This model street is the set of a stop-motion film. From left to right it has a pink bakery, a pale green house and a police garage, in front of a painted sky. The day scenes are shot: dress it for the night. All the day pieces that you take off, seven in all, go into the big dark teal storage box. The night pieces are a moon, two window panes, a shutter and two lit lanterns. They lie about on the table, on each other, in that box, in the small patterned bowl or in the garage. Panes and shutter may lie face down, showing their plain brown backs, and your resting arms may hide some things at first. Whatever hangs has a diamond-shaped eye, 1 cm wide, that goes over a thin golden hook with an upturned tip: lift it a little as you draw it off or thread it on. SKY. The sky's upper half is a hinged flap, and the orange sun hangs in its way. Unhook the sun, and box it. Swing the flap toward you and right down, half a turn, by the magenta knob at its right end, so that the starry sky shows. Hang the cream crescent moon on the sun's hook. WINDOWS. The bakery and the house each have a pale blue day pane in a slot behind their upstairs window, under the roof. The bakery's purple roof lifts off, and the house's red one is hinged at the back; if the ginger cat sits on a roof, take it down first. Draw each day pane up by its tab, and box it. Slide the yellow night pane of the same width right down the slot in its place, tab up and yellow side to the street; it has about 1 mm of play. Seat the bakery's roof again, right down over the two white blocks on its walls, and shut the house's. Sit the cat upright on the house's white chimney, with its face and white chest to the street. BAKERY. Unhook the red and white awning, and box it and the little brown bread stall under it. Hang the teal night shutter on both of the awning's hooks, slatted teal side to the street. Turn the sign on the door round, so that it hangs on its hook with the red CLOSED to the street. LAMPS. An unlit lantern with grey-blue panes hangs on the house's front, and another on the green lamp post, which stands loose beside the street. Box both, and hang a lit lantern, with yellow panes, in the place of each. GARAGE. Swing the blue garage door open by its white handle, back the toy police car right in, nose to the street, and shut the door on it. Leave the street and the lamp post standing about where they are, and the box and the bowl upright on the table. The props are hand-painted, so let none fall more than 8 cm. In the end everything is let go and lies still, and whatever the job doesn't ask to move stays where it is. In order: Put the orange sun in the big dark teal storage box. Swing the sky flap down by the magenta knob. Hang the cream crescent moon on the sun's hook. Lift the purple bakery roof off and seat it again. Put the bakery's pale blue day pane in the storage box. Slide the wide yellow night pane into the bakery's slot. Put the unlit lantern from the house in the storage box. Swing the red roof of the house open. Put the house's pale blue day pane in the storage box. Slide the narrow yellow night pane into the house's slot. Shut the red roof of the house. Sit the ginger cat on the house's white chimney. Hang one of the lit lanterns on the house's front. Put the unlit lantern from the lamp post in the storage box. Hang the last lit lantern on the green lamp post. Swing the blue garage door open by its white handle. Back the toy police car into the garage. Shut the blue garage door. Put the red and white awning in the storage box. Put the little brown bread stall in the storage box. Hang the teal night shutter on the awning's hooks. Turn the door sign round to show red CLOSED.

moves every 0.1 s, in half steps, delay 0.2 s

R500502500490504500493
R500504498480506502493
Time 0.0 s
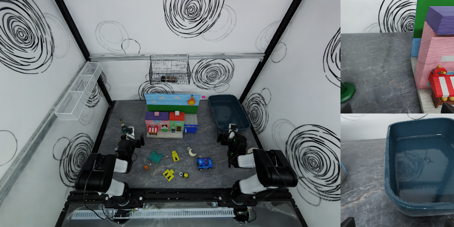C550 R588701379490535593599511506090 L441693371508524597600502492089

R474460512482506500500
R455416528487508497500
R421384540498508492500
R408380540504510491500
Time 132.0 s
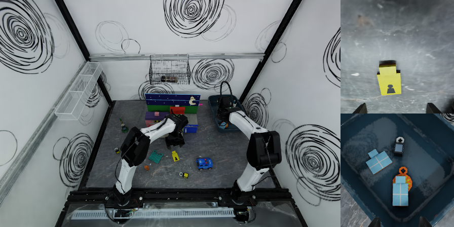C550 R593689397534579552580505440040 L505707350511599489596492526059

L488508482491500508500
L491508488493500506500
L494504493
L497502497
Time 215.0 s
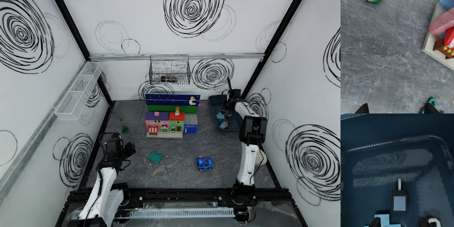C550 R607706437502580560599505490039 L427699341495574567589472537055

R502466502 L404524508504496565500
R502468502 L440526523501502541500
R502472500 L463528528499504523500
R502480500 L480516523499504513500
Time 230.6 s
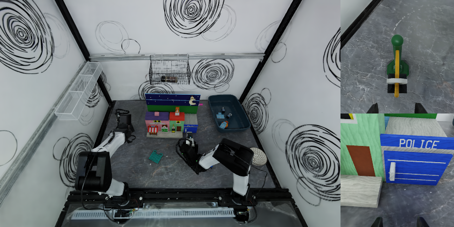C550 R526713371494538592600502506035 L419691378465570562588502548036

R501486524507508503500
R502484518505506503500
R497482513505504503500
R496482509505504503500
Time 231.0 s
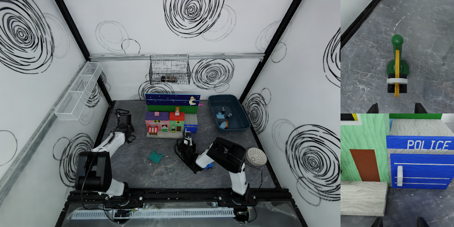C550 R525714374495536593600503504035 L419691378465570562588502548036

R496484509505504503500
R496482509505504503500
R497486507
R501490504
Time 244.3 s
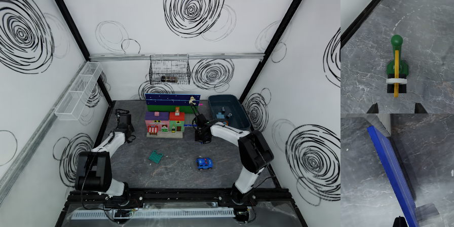C550 R551715367491597521600509501000 L419691378465570562588502548036

R509466492503484493500
R499442484501488494500
R499430488501494494500
R499426496501496494500
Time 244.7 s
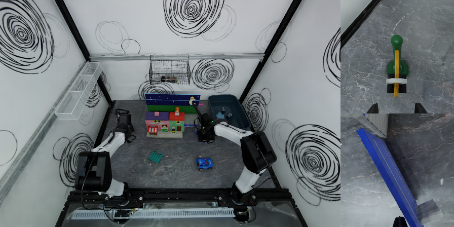C550 R552712366491598520599508509000 L419691378465570562588502548036

R502442500503498493500
R506458499501498494500
R507472494501498494500
R507476496
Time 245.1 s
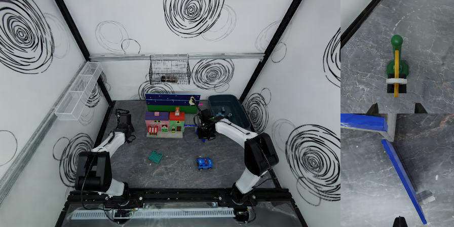C550 R551706367490597520599508510000 L419691378465570562588502548036

R506480499503500495500
R506480501505500495500
R504478501505500497500
R505480503505500497500
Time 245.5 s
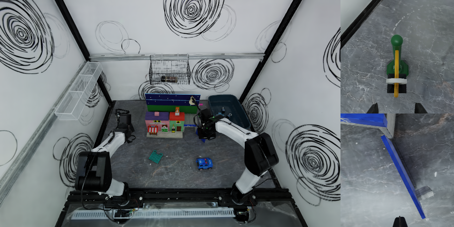C550 R551705366491598519599507510000 L419691378465570562588502548036

R507484505505500497500
R507492503
R504500501
R504502499
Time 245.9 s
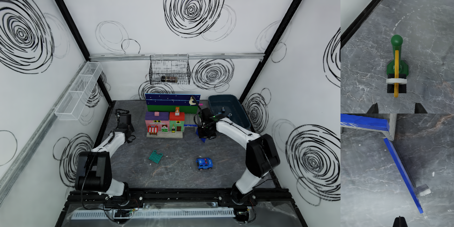C550 R552702366491597521599507510000 L419691378465570562588502548036

hold
hold
hold
R509512467490484500540
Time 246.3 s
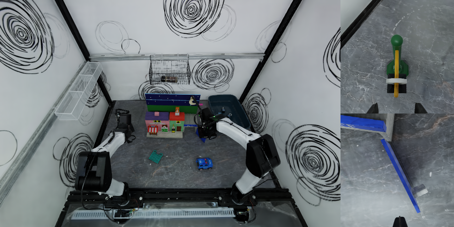C550 R552702366492597521599506511007 L419691378465570562588502548036

R517520435482466502540
R529518385477440505540
R533516350471420508540
R535508337474404514540
R529504338479396517523
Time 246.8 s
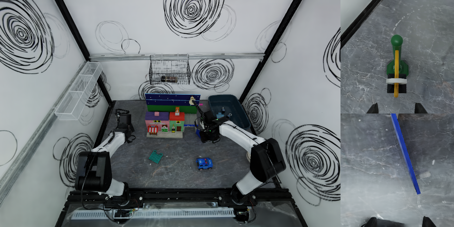C550 R558703351488599511593507536074 L419691378465570562588502548036

R516506357484392514507
R508508374490388508500
R490504416497394503500
R480498447502400500500
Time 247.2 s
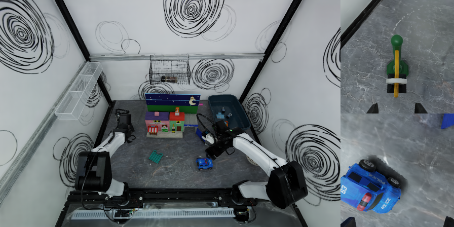C550 R562701332482598501564511576088 L419691378465570562588502548036

R467504470501404496500
R462508484501406494500
R459514499503416493500
R459520507507426494500
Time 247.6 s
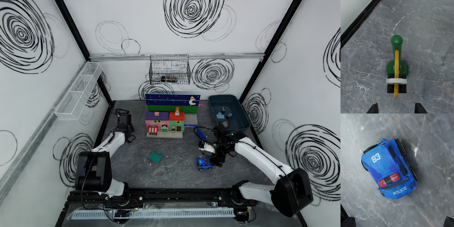C550 R559701328485599498527507596088 L419691378465570562588502548036

R470536502503450497500
R477546497502468500500
R489542494498486500500
R496536489494494499500
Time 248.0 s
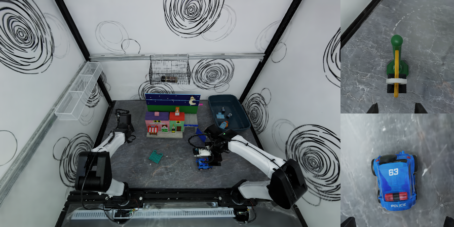C550 R554704330488599498495501600088 L419691378465570562588502548036

R498524490492498500500
R498520490492500500500
R499520488490500500500
R501520485489500498500
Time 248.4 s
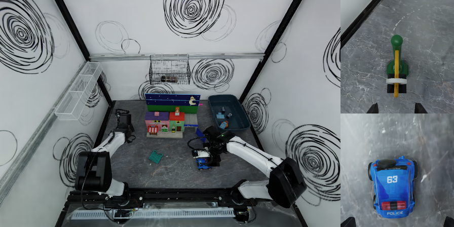C550 R553705330488599499494500600088 L419691378465570562588502548036

R501516485492500500500
R500510490494500501500
R496504493
R495500497
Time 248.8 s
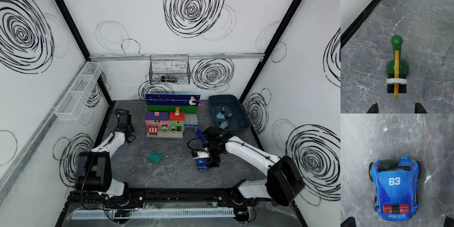C550 R554708329490599496494503600088 L419691378465570562588502548036

R496500499
hold
hold
hold
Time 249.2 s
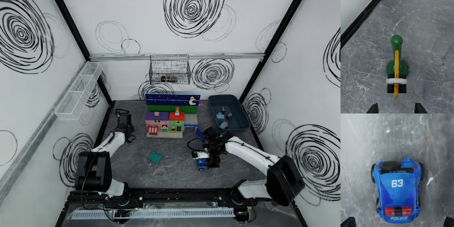C550 R554708328488599495494504600088 L419691378465570562588502548036

hold
R500522498498498502500
R499546496499496506500
R501554496497494505500
R498548500501494504500
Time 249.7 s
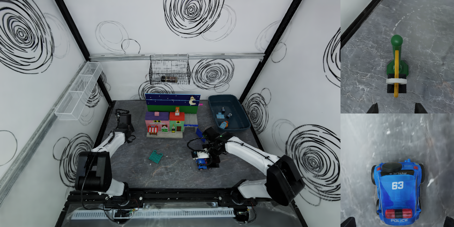C550 R553711327488599494493505600088 L419691378465570562588502548036

R492532510505496505500
R490528508505496505500
R488522509505498505500
R486520511505498503500
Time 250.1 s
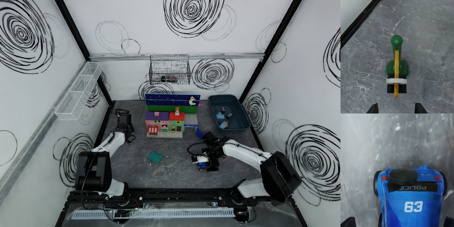C550 R554718326487599492491507599088 L419691378465570562588502548036

R486514511
R490510510
R493506508
R497502505
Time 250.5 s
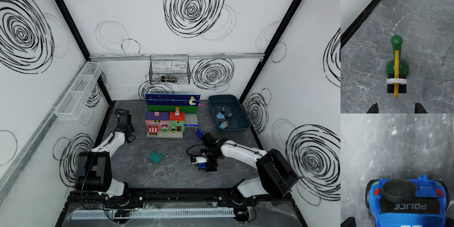C550 R552721327486599493490505599088 L419691378465570562588502548036

hold
hold
R502502500500502500460
R502502500500502500460
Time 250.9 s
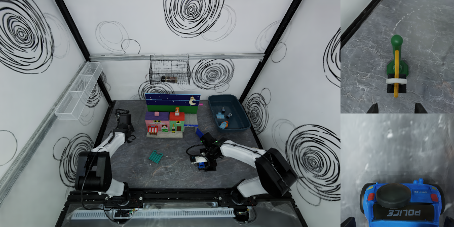C550 R551721328486599494489505599088 L419691378465570562588502548036

R502500500500502500460
R502500500500502500460
R502500500500500500460
R502500500500500500460
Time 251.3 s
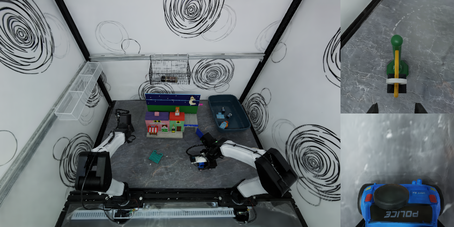C550 R551721328485599494490504599060 L419691378465570562588502548036

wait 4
R502470500500502500490
R502440500500506498490
R496428509497526497490
R485422526499544494490
